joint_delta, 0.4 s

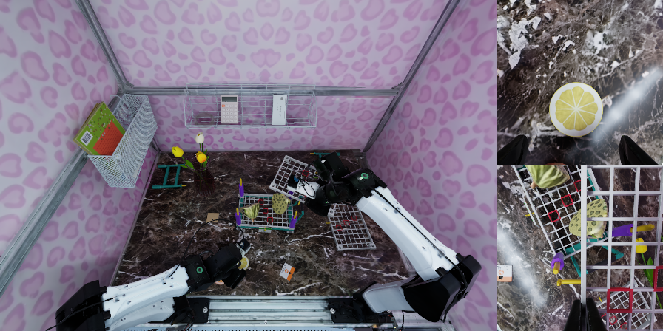R joints 27 84 87 -69 -6 -35, 284 -135 239, 30 28 -91, 87 -46 14, 4. L joints -59 56 23 -26 -8 -11, 137 117 48, 36 -35 -87, -71 -70 -1, 76. Camera -81 59 886, 63 1 -77, 0 -100 -1

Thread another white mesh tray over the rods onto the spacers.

R563621648408451438496 L500500500500500500501
